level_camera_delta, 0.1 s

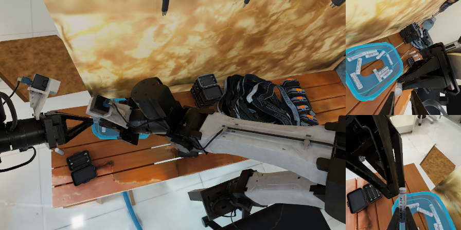R -98 484 172, -84 53 11, 10 -5 99, 9. L -136 462 164, 82 39 41, 55 -74 -39, 24. Camera 615, 15 91 39, 99 -16 0

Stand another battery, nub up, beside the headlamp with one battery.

R500500500500500500496 L506507509499498500501
